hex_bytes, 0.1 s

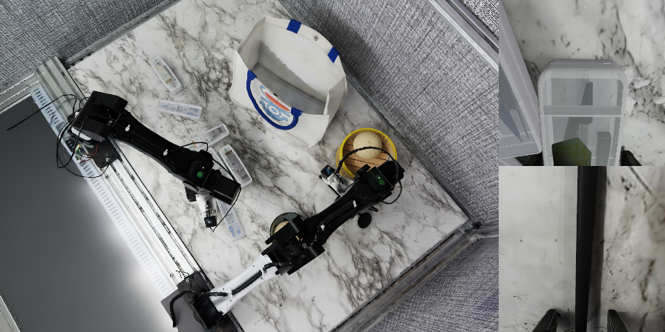R 284 1154 196, -2 100 -1, 73 3 68, 33. L -124 1149 233, -1 100 0, -97 -1 -22, 55. Camera 1167, 0 97 26, 100 0 0

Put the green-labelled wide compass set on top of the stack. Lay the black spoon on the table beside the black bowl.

7FF8028108128167E3A557FA7FF7FE8008008006D2
